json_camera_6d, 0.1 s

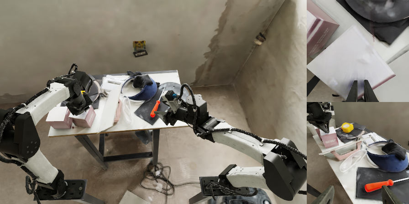R 33 25 788, -79 -24 56, 55 -68 48, 66. L -348 44 883, -13 43 89, 76 -54 37, 9. Camera 863, 1 -56 -83
{"right": {"position": [0.033, 0.025, 0.788], "rotation": [-0.266, -0.692, -0.671, 0.551, -0.680, 0.483], "gripper": 0.066}, "left": {"position": [-0.348, 0.044, 0.883], "rotation": [-0.639, -0.726, 0.255, 0.758, -0.538, 0.369], "gripper": 0.009}}

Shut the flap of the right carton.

{"right": {"position": [0.033, 0.025, 0.788], "rotation": [-0.265, -0.692, -0.672, 0.551, -0.680, 0.483], "gripper": 0.066}, "left": {"position": [-0.355, 0.033, 0.875], "rotation": [-0.672, -0.717, 0.187, 0.716, -0.565, 0.410], "gripper": 0.008}}
